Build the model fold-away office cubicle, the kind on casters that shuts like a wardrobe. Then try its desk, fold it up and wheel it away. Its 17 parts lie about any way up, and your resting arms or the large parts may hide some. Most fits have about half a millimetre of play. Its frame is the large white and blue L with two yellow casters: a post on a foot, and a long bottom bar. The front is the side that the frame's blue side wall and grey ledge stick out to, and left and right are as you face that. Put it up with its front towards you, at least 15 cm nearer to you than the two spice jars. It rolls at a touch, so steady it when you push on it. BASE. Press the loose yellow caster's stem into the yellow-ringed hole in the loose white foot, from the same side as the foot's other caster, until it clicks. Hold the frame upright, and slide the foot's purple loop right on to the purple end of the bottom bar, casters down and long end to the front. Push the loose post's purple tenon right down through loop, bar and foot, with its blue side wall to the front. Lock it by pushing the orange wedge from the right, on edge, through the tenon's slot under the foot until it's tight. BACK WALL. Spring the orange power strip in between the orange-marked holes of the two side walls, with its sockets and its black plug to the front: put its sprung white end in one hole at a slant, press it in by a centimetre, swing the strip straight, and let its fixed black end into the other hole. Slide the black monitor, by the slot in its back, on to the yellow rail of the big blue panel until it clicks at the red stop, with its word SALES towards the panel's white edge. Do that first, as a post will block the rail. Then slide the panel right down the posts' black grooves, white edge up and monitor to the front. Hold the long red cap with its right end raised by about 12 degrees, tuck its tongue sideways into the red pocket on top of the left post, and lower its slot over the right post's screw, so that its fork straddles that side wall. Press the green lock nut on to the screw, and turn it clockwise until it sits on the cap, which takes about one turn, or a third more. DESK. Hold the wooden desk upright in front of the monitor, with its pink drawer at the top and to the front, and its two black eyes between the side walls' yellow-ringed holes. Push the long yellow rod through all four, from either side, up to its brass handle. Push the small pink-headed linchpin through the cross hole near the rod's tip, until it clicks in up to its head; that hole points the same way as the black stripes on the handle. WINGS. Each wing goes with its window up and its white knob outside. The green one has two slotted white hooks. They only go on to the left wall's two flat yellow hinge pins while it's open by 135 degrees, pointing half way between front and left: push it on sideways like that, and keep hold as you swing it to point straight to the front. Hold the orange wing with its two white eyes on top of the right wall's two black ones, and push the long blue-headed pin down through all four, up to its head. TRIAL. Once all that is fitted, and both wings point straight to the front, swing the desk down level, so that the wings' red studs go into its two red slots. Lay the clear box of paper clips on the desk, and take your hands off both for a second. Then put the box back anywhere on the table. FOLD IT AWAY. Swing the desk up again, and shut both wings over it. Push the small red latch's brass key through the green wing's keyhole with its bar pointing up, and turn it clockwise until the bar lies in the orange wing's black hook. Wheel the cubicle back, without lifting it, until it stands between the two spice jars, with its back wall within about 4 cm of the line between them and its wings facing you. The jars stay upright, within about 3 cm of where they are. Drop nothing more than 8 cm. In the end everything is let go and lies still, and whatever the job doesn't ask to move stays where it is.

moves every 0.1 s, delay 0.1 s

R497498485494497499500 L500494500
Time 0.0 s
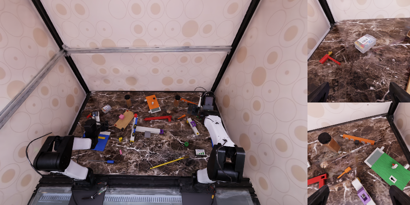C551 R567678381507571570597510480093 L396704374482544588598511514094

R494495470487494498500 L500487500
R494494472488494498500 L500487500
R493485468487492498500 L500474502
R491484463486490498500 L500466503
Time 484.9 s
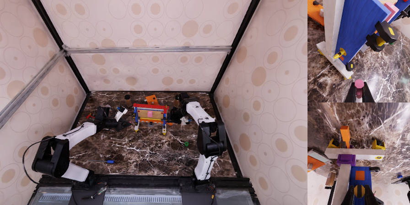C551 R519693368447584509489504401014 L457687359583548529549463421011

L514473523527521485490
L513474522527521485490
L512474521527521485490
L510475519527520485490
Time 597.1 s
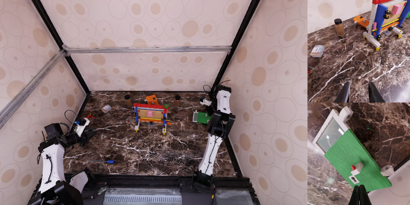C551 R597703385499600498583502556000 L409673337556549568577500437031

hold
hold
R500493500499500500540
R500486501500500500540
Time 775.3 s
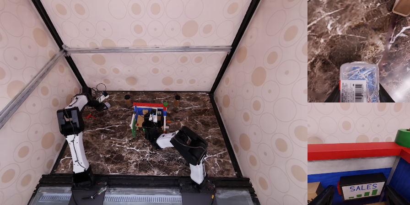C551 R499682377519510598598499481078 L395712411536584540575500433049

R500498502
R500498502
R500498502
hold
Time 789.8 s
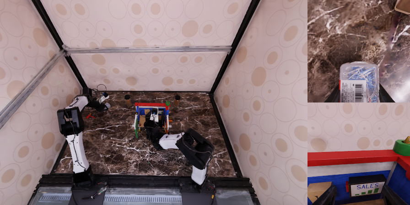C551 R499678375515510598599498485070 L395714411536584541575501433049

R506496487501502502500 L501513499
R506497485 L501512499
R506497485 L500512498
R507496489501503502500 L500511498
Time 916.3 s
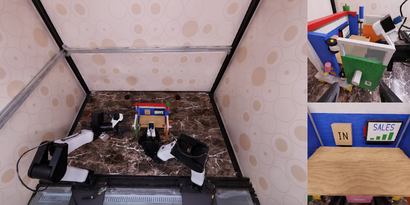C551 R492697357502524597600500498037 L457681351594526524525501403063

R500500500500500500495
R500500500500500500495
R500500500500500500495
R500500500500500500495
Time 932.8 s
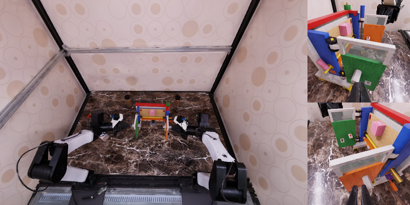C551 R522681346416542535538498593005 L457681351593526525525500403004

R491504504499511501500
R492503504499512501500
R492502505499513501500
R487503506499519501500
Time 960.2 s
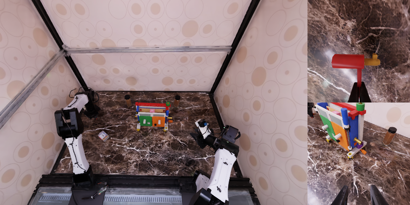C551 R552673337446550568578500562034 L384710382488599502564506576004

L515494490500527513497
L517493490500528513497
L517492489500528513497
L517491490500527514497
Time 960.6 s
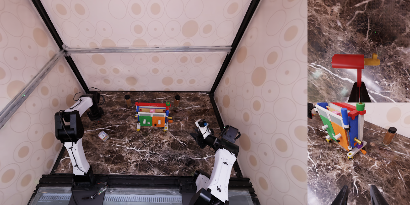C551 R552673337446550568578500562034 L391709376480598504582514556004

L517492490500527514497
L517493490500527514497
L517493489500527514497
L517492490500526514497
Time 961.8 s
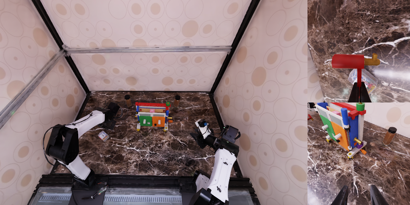C551 R552673337446550568578500562034 L413702358461588526587545480004

L519491490502524515497
R484501500497493498500 L519491490503524515497
R469502499493487496500 L519491490503523516497
R472502499494488496500 L512493495503516512497
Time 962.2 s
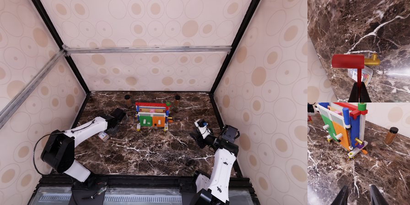C551 R547673336442551563573499568034 L420699352459583537573555458004

R473502499492489495500 L513493495503516512497
R472505499489489494500 L514493493503517513497
R475503499491490495500 L511495494503514511497
R474503498490490494500 L514493493504516512497
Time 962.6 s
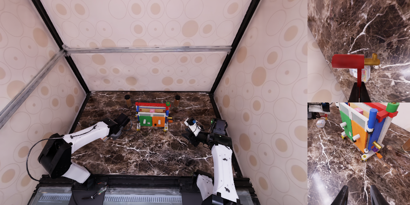C551 R535673336434558547559503580034 L426698349459579546558561446004

R472506497489489493500 L515493492504517513497
R476502497492490494500 L512494494504514511497
R474503497491490493500 L515493493504515511497
R472504497490489492500 L515492492505516512497
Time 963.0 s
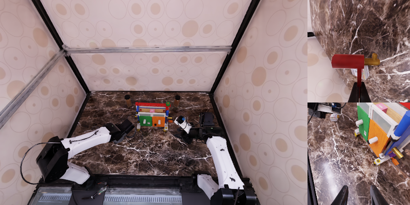C551 R527674335432565533550508586034 L430696345460575553543566439004

R475502497492490493500 L512494494504513511497
R474504497492489493500 L515493492505515512497
R472505496491488492500 L515492491505516513497
R475503496492489494500 L512494493505513511497
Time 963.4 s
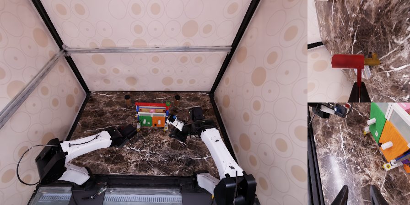C551 R516674335432572517536513592034 L436695341464570562526571434004

R472503496492488493500 L514492492505514512497
R471503494491487492500 L516492491506516513497
R475502495493489493500 L513493492505513512497
R473504494491488493500 L514493490506514513497
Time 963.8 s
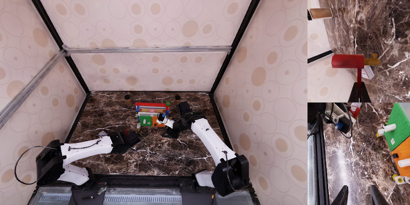C551 R505674335435576500521518596034 L442693337469565569507574433004

R472505492490486492500 L515491490507515514497
R476503495492488493500 L512493491506513512497
R473505492491486493500 L513493490507514513497
R472505490490485492500 L514492489508515514497
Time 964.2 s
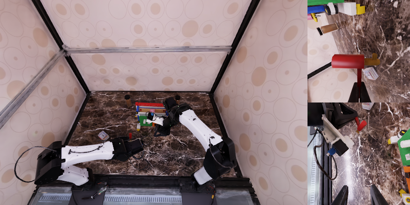C551 R496675334440579486511526596034 L447691334474560576491577436004

R476504491492486493500 L512492491507513512497
R476507489492485493500 L513492491507513512497
R481507486491486492500 L512492492508512512497
R479504489492486493500 L513493491508513512497
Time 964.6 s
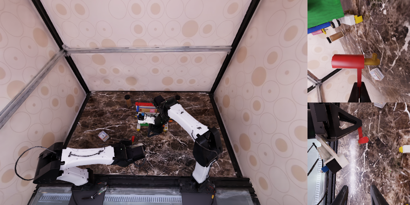C551 R485676334446580473499532595034 L452689330481554582475578442004

R487505488493489494500 L509495494507509510497
R493507487493491494500 L506496496507507509497
R495507487494493495500 L506496497507506508497
R492508488495493496500 L508497496506506508497
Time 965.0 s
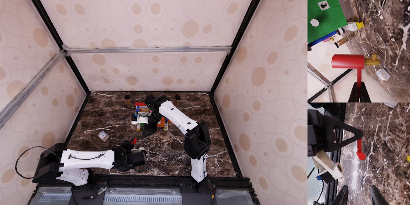C551 R480677333452580465492536593034 L455688327486550585465578448004

R493509488495493496500 L507498497506506508497
R494508490496494496500 L506498498505505508497
R495506492496495497500 L506499498505505507497
R495506491496495497500 L506499498505504507497
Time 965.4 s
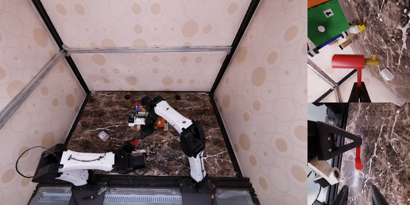C551 R477679331455580461489539592034 L457687326489548587459577452004

R495506491496495497500 L506499497505504506497
R496506491496495497500 L506500498505504506497
R499504492497496498500 L504500499505503505497
R501503493497497498500 L503500501504501504497
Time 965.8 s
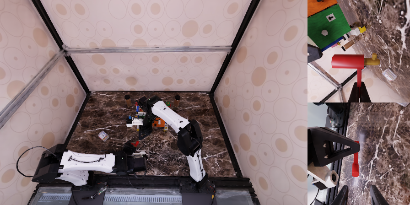C551 R475680331457580459487540591034 L458686325491546588455577455004

R502502493498497498500 L502501501504500503497
R502502494498497498500 L502501501504500503497
R502502494498497498500 L502501501504500503497
R502503495498498498500 L502500501503500502497
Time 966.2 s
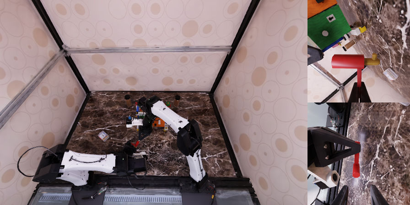C551 R475680330458580458486540590034 L459687325490545589453576456004

R502503496
R501502498
hold
hold
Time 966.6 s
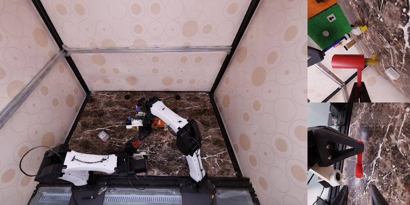C551 R475680329459580456486542590034 L459686325489543590452577458004

hold
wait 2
R498505498500500500496
R495510495500501499500
R493515493
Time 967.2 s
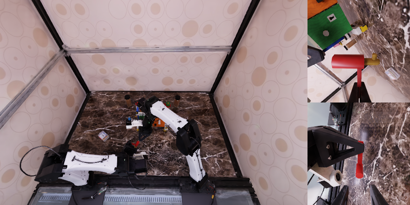C551 R475681328460580456485542589031 L459687325489543590452577458004

R493517493500503499500
R494511498501503499500
R495506501502503500500
R495504501503503501500
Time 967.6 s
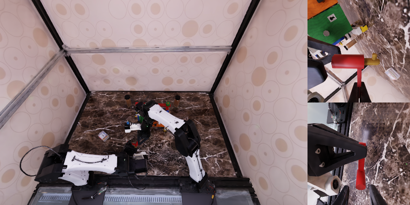C551 R473686326462580454486544589031 L459686325489543590452577458004

R497503500502503501500
R497504499502502501500
R497502499502502501500
R497501499502502501500
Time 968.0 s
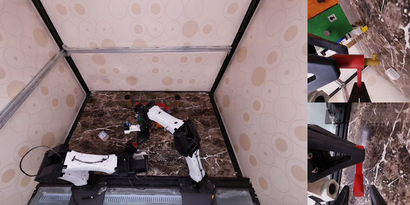C551 R472688325462580455487544589031 L459686325490543590453577458004

R497502498502502501500
R497502498502502501500
R498501499502502501500
R498499500502502502500
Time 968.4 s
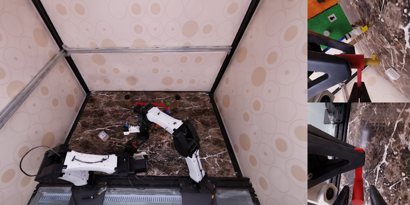C551 R471690324462580454487544589031 L459686325489543590452577458004

R499497501502502502500
R500496501502502502500
R500495501502502501500
R501495501502502501500
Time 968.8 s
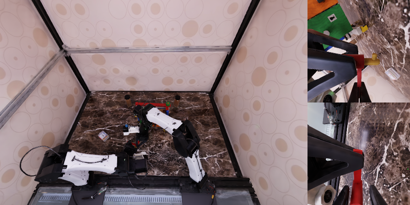C551 R471691324462580455487544589031 L459686325489543590452577458004

R501494501
R500494501
R500496501
hold
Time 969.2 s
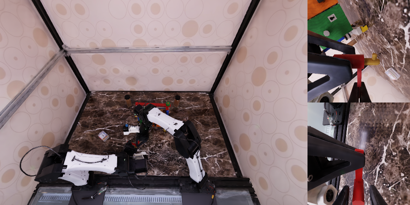C551 R471689324460581457488542590031 L459686325489543590452577458004

hold
hold
hold
R500501500500500500470
R500500500500500500470
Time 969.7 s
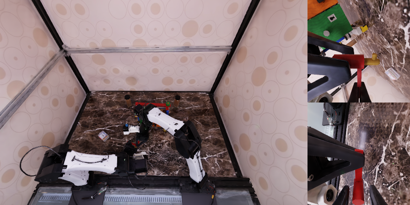C551 R471689324460581456488543590014 L459686325489543590452577457004

R500500500500500500487
R500501501500500500487
R500501501500500500487
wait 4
L500500500500500500514
L500500500500500500514
L500500500500500500511
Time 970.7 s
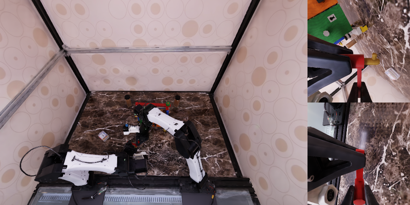C551 R471690324460581457488542590014 L459686325489543590452577457016

hold
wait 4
L500498495
L501495490
L501494487
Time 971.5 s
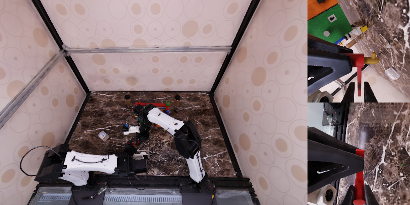C551 R471690324460581457488542590014 L460686324490543590452577458016

L498495487
L495496490
L494498494
L494498495
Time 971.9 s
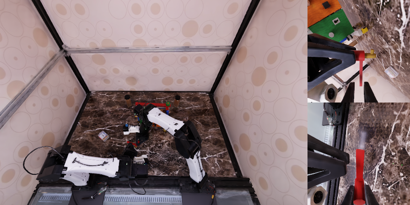C551 R471690324460581457488542590014 L461684320491543590452577458016

L495498494
L497497492
L497497492
L496498495
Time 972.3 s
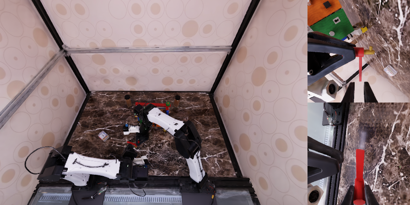C551 R471690324460581457488542590015 L461683318491543590452577458016

L495499497
L495500499
L496500500
L497500500
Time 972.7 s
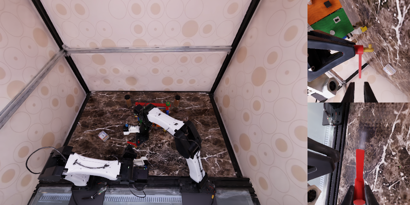C551 R471690324460581457488542590014 L460683317490543590452577458016

L497500500
L498501500
hold
hold
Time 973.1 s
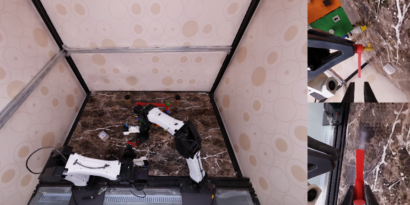C551 R471690324460581457488542590015 L460683317490543590453577458016

hold
hold
R501502504505507502490 L500497494
R502503508509513504490 L501494487
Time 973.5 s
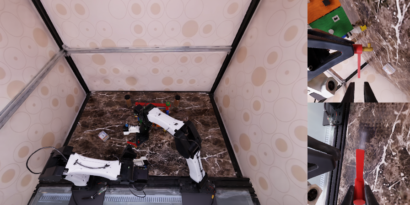C551 R471690324460581457488542590014 L460683317489543590453577457016

R503502512514519506490 L494498489495499496500
R499493521520522509490 L484504495489497491500
R495490527523524511490 L474510504484494487500
R494493530523525511490 L470514509481493484500
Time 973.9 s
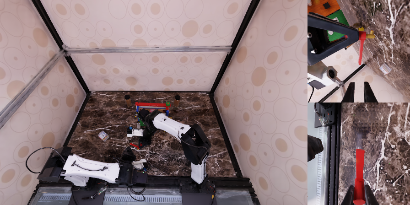C551 R475693323452583470503535593014 L457682314491550586458577451016

R493495532523526510490 L475519510479495483500
R493494533523527510490 L480523508478497482500
R492491533523527511490 L485523507478499482500
R492488533524527512490 L488522506479500481500
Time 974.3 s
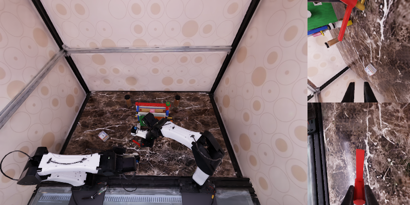C551 R477697326445583494523522595015 L445687318493568573478570432016

R493485534524528513490 L490522506479501480500
R493483535524528513490 L492522506480502479500
R494481535524529514490 L493520506480504479500
R494480536525529515490 L495519506481505478500
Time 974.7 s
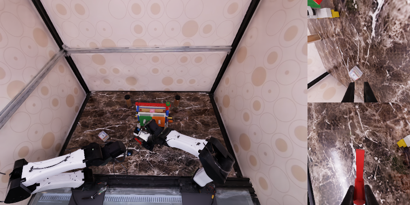C551 R478700330443580519542509590015 L436693321500583556497556417016

R496478535525529515490 L497518507481506477500
R496476535525530516490 L498517507482507476500
R497472536525530517490 L500515508484508475500
R498471535525531517490 L501513509485509474500
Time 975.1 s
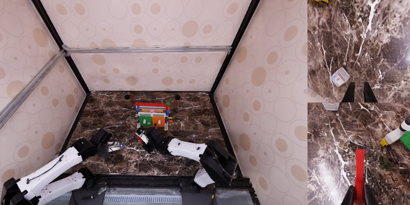C551 R478703333446572543560498580015 L428699324513592537514536408016

R500469535525531518490 L504512514488508473500
R501471533525531518490 L506510519491507471500
R504475532524531517490 L516507530498505471500
R506476530523530517490 L524502542504502471500
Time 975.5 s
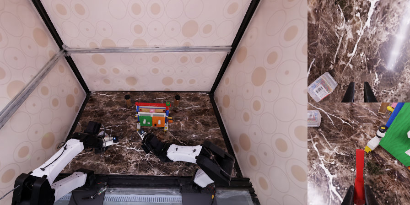C551 R479703338453559565576489564014 L424707326532593518524510404016

R505473526520525516490 L525494541510502476500
R506471524520525516490 L529493545513500478500
R507471522520525517490 L531492547514497479500
R507474518518522515490 L528493542512497482500
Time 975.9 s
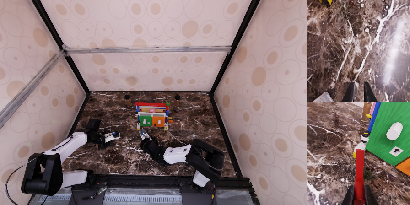C551 R479702343463547580586486548014 L430710336548585521528507404016

R509476517518523515490 L533494539511497481500
R510475517518524516490 L538493538511497480500
R510476515517522515490 L536493533510498481500
R510476514517522516490 L540493529508498480500
